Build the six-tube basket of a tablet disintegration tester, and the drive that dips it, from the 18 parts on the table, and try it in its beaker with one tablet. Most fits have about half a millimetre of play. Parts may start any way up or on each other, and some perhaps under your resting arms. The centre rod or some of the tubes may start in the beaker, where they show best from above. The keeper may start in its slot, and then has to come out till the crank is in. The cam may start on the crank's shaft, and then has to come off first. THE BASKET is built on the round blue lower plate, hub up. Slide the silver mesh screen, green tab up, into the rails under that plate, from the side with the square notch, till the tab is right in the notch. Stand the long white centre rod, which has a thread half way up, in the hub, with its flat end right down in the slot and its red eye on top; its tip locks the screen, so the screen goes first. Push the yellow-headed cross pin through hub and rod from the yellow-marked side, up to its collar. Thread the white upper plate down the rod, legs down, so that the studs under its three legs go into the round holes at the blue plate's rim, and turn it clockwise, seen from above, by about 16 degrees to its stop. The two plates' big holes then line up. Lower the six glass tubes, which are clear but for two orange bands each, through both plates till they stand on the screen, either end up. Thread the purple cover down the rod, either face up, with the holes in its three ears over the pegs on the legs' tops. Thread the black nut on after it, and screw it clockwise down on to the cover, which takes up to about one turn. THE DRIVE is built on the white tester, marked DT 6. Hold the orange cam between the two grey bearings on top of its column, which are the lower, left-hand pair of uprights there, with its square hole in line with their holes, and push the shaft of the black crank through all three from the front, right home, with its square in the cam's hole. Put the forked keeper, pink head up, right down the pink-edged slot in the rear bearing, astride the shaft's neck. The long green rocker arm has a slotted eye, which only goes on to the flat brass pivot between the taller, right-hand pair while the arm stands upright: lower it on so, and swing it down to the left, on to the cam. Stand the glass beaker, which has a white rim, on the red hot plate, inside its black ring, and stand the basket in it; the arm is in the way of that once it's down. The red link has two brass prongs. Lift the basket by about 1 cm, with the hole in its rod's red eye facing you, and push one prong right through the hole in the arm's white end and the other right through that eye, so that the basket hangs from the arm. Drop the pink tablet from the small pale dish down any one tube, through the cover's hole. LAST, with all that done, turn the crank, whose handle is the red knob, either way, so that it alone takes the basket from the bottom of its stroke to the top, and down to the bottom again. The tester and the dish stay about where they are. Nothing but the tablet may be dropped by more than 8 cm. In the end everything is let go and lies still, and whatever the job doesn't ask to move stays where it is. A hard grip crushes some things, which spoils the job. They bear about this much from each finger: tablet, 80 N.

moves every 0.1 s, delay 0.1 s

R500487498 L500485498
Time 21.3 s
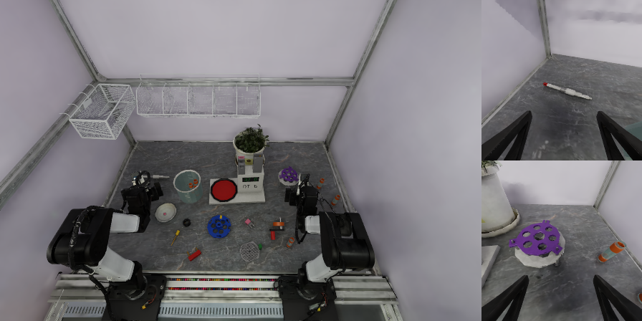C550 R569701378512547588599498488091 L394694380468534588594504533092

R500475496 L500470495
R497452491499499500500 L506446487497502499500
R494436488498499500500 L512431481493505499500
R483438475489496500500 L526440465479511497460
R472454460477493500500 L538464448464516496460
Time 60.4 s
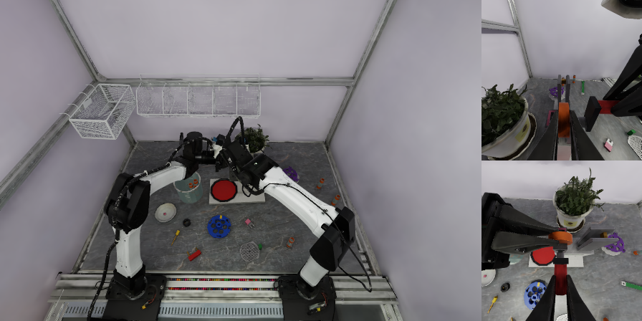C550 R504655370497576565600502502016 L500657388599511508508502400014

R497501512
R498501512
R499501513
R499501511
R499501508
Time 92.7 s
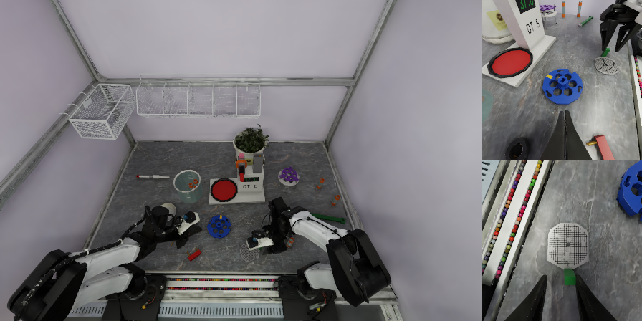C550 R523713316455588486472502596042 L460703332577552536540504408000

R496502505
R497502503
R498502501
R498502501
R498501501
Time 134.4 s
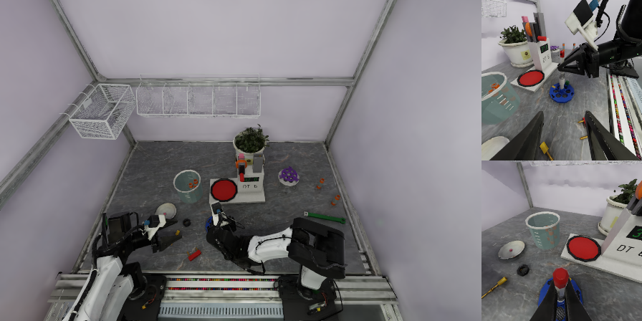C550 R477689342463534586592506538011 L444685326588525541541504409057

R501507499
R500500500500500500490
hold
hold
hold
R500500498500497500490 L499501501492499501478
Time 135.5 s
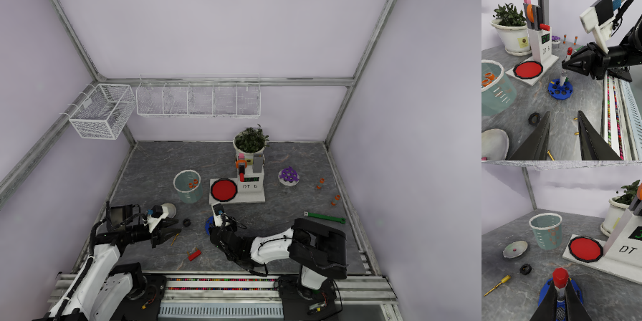C550 R477689341457532584590508543011 L443684329584543535545483412036

R497501488499486497490 L490520501455487522500
R497501488499486497490 L488520500456486525500
R497501490499489497490 L485521500457485530500
R498501492499492497490 L483520498460484533500
R498501494499494497490 L481519497463484537500
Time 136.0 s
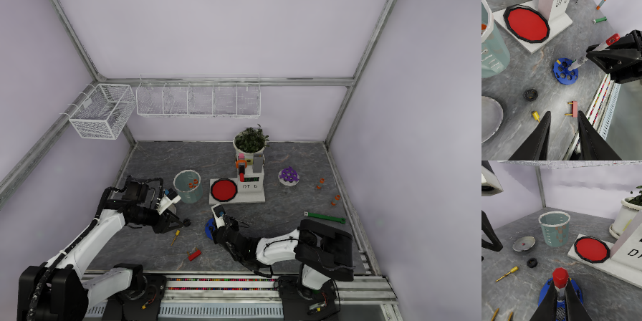C550 R476689339448533579585507553011 L443688334562578511562460433036

R499501495499496497490 L479519495465484540500
R500501496499496498490 L477517495470486543500
R500501496499497498490 L475516494473487545500
R500501497499497498490 L473513492480489543500
R501501498 L472510491484491541500
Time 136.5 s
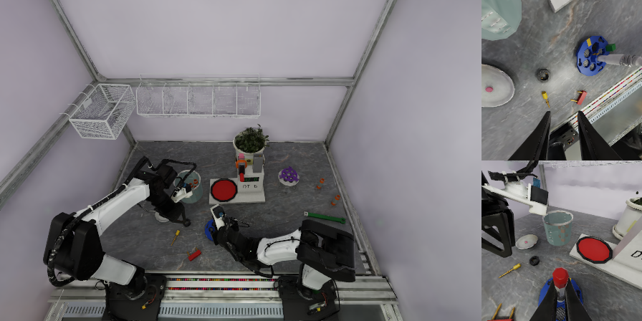C550 R476689338446534577583506555011 L442693337524596489583474450036

L474506490489493534500
L476503492492494529500
L479501491494495520500
L482499491495496514500
L485499491496497509500
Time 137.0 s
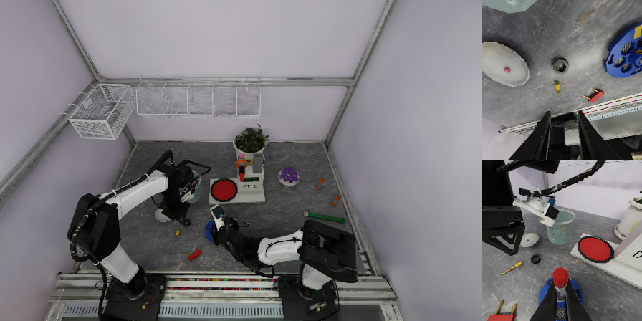C550 R476689337445535576582506556011 L438695337494598481590497456036

L488499491496498507500
L489500492496499506500
L490500492496499506500
L492500493497499505500
L494500495498500503500
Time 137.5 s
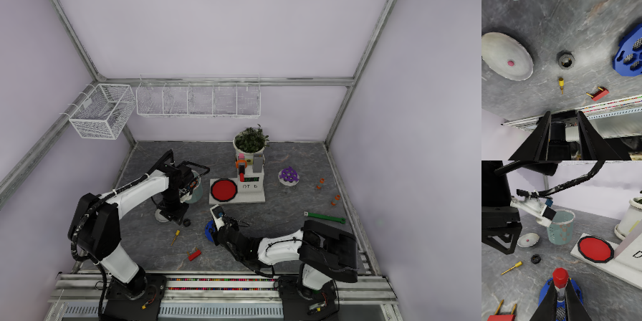C550 R476689337445535576582506556011 L436695336490597479591500458036

L497500497
L498500498
hold
hold
hold
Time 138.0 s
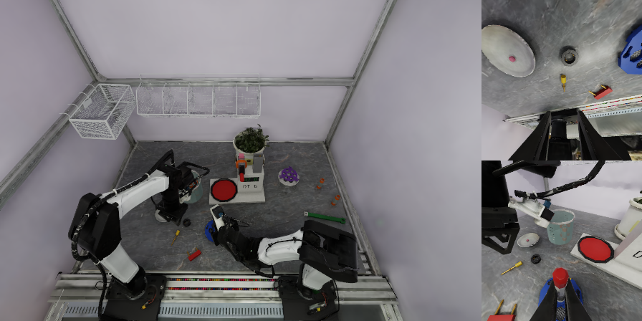C550 R476689337445535576582506556011 L435695335488597478591502458036

L500512498500499500500
L499524497500497499500
L498534497500496499500
L500537500502496498500
L502538504503495498500
L503539506504495497500
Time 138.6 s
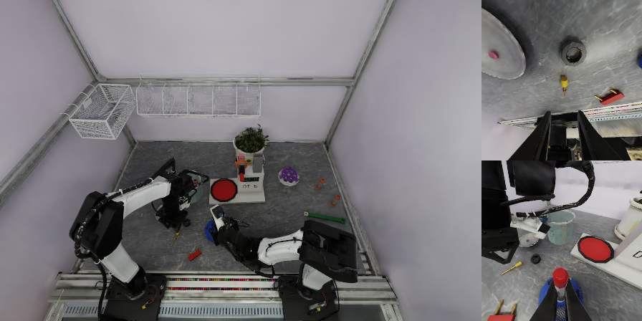C550 R476689337445535576582506556011 L433704331486596474591502459036

L503535507504495497500
L503531508504495497500
L504525508504496497500
L504522508504497497500
L504515507503498497500
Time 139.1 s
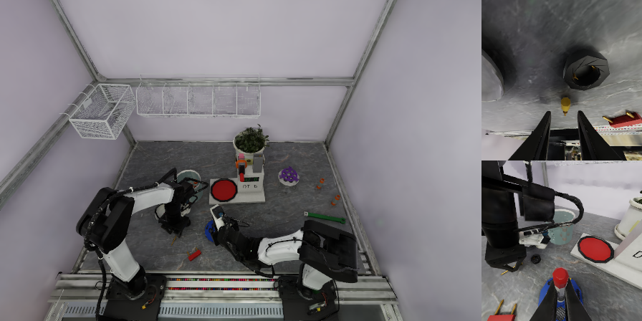C550 R476689337445535576582506556011 L432716331487596475592503462036

L504509506502498497500
L503505505502498498500
L502504503501498498500
L502504503501498498500
L502504502
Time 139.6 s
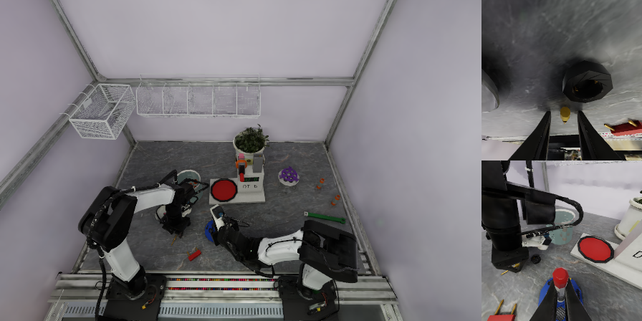C550 R476689337445535576582506556011 L433717332488596477592503462036

L501503501
L501502500
L501502500
L501502500
L501502500
L501502500500500500464
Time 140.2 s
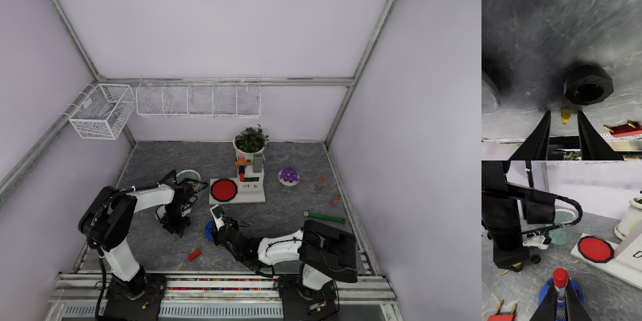C550 R476689337445535576582506556011 L433718332489597477593502463036

L501502500500500500464
L499502501500500500486
L499502501501500501490
L499502501501501501490
L499502501501501501490
L499502501
L499502501
L499502501
L499502501
L499502501
L499502501
L499502501
L499502501
L499488501
L500474501
L502455502500500500490
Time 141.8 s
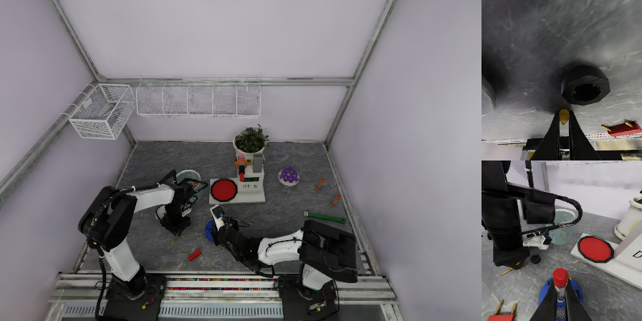C550 R476689337445535576582506556011 L433717332490596476593501464010

L505437504
L507427503501499500490
L506427497499498500490
L506429492496498501490
L507430491495497501490
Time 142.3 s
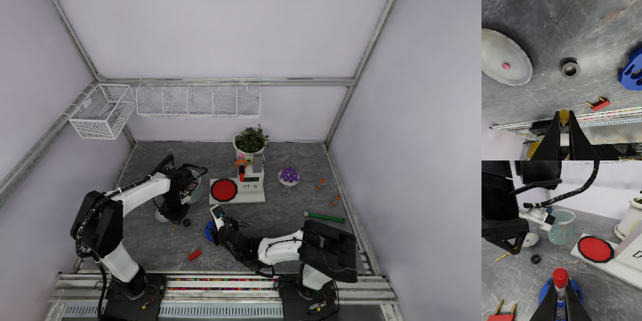C550 R476689337445535576582506556011 L437696338492598480594501467010

L512433497498497499490
L514438501499496498490
L520449511503496496490
L524458519506496494490
L528463525508497492490
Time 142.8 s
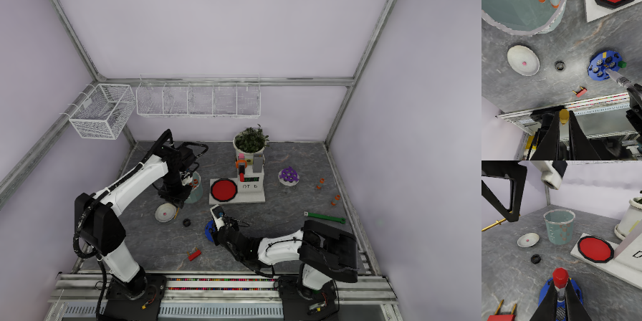C550 R476689337445535576582506556011 L445675346498599488596498472010

L531464529510497491490
L533465532511497490490
L535466532511496489490
L536467532511496489490
L537468532511496488490
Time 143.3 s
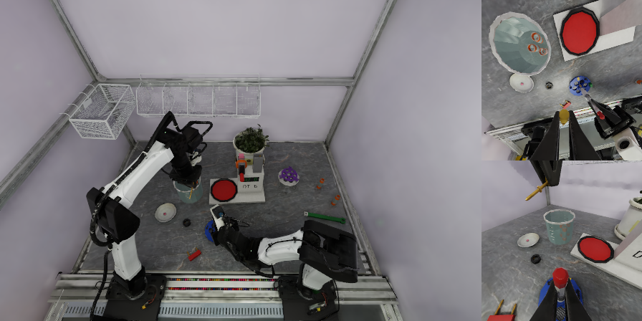C550 R476689337445535576582506556011 L458664363512599504597490476011

L538470532511497487490
L539471532511497487490
L536491527505497490490
L533511522499497494490
L525533513492498499490
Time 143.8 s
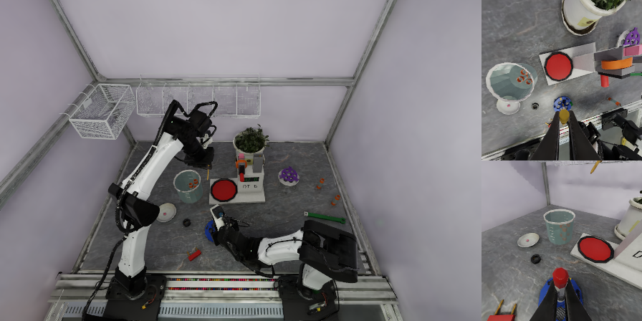C550 R476689337445535576582506556011 L470659376523596516596480479011

L520543509489499502490
L520545499486497502490
L524541493485495500490
L521509487492495496490
L517478485499495493490
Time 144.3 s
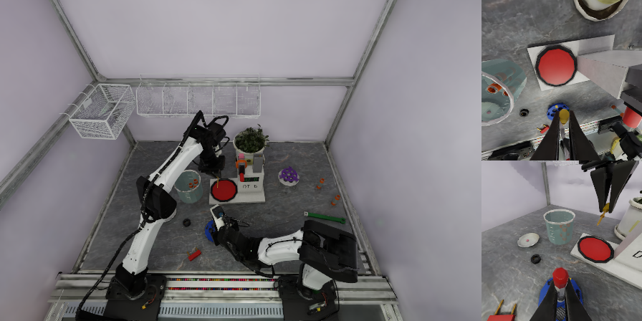C550 R476689337445535576582506556011 L478682379518598497598481489011

L506475475497496495490
L497483465492496499490
L490500458486497504490
L489513457483497506490
L488524458482498508490
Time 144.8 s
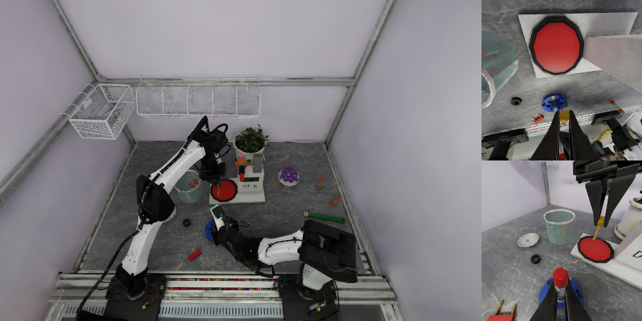C550 R476689337445535576582506556011 L476686368514597483599485498011

L488527460482498508490
L497528476490498504490
L505531490497498500490
L510536500502499497490
L513540504503499496490
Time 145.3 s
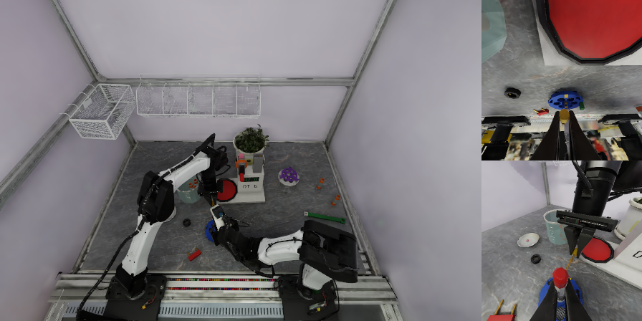C550 R476689337445535576582506556011 L471702358505593465600496503011

L514529500504500496490
L514520494503500497490
L511507493502501497490
L510498496502501497490
L508491500502501497490
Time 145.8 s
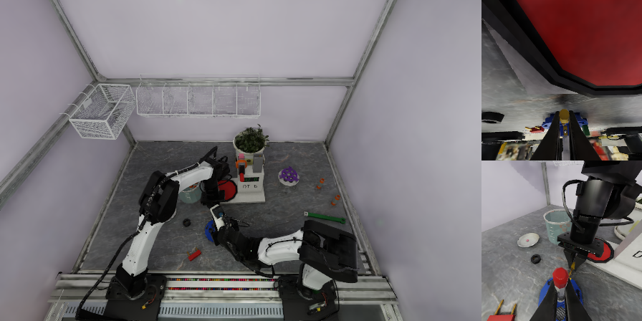C550 R476689337445535576582506556011 L473715356506594465600495504011

L507490500502501497490
L506490501502501498490
L505490501502500498490
L505490501502501498490
L505491501502501498490
L504491501502501498490
L503491501
L501492502
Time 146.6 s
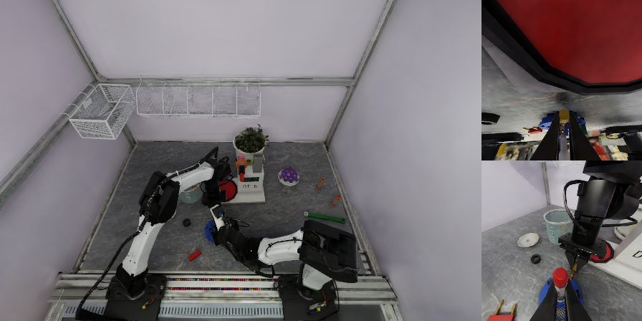C550 R476689337445535576582506556011 L475714355507594466600494504011

L500495502
hold
L498500499
L498501498
L498501498
L498501498
L498501498
L499501498
L499501498
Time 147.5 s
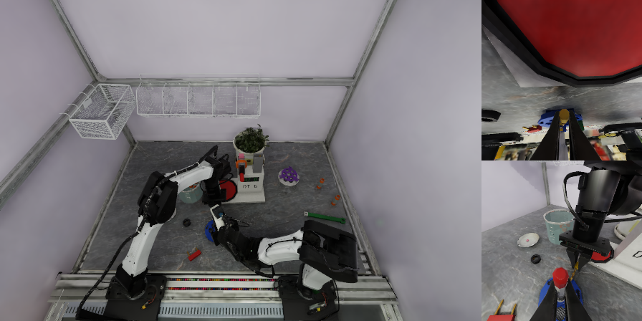C550 R476689337445535576582506556011 L475712356508594468600492503011

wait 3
L498501494
L496501489499499500490
L496501489
L499500496
L503500502
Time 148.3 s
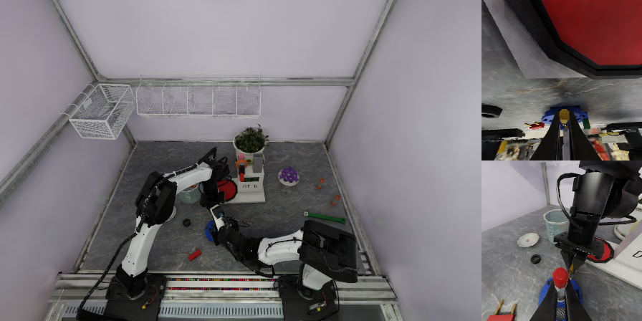C550 R476689337445535576582506556011 L473712353507593465600494504011

L503501502
L502501502
L502501501
L502501501
L502500501
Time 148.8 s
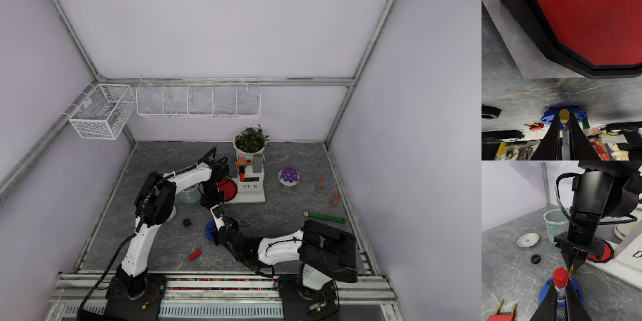C550 R476689337445535576582506556011 L473713353508594466600493504011

hold
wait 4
L501500500
L503500499500501499490
L503501500
L502501500
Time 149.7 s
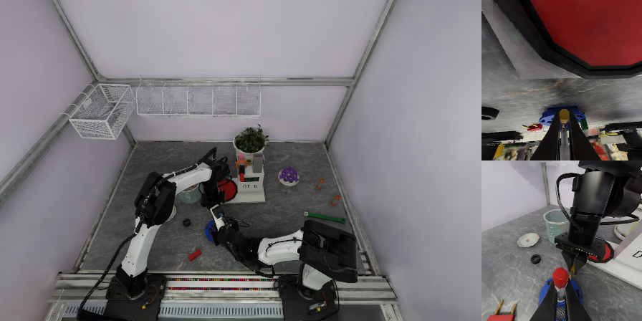C550 R476689337445535576582506556011 L474713353509594467600492504011

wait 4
L500501498
L501501494
L500500494
L501499493
L502498494
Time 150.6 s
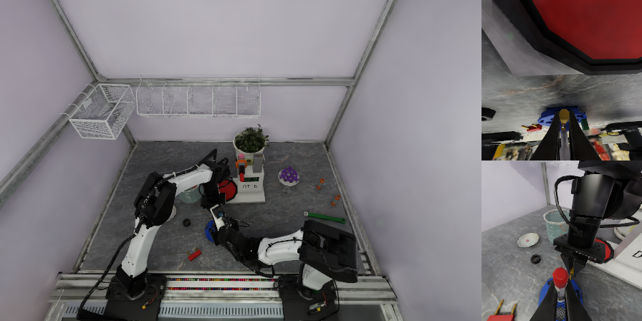C550 R476689337445535576582506556011 L475713351509594466600492503011

L501499494
L501500493
L501500493
L501500494
L502500494
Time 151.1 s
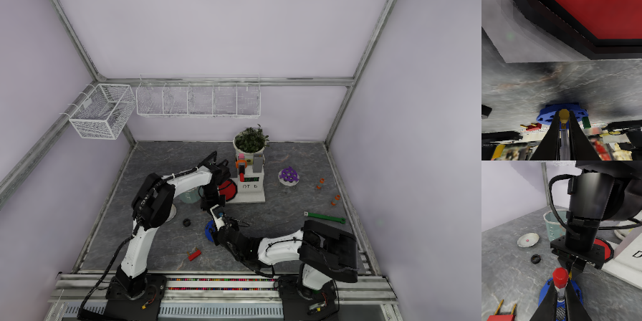C550 R476689337445535576582506556011 L475713348509594466600492503011

L502500493
L501500494
L501500494
L502500494
L501500494
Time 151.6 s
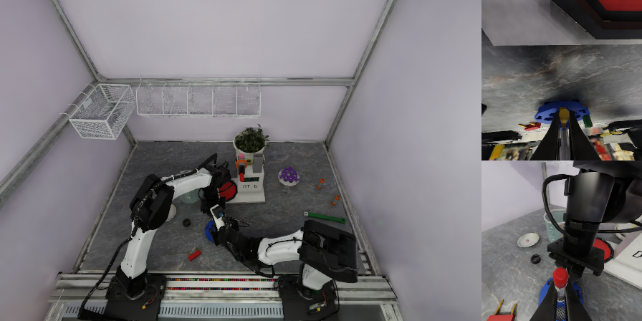C550 R476689337445535576582506556011 L475713346509594466600492503011

L501500496
hold
hold
hold
L501500499
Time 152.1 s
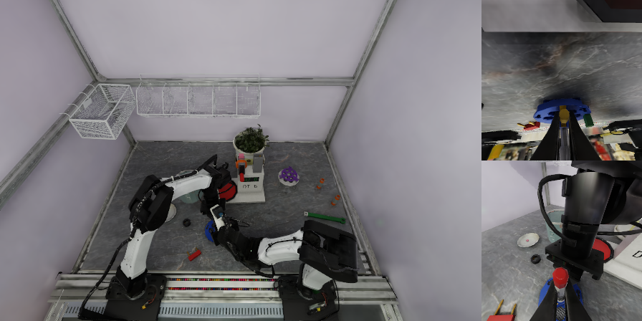C550 R476689337445535576582506556011 L475713345509594466600492503011

L501500497
L502500496
L502500495
L502500494
L502500492
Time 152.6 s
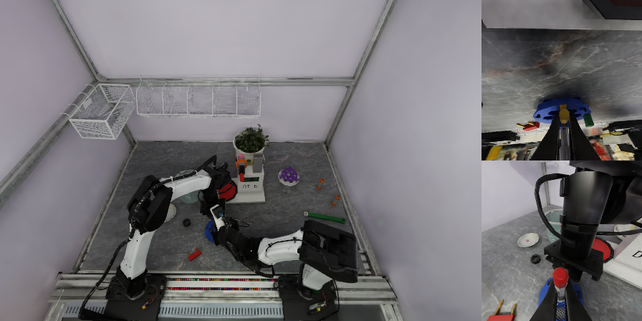C550 R476689337445535576582506556011 L475713345509594468600491504011

L500500500500500500490
hold
hold
hold
R499500500500500500514 L500500500500500500514
R499500500500500500513 L500500500500500500509
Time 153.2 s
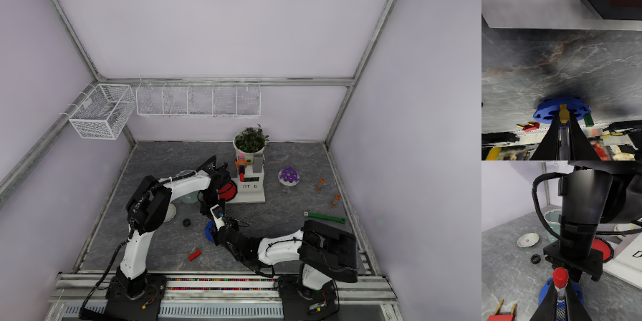C550 R476689337446535576582506556012 L475713345510594469600491504012

R499500500500500500511 L500500500500500500507
R494490501501500504500
R493487502502500506500
R493487502502500506500
R493487502502500506500
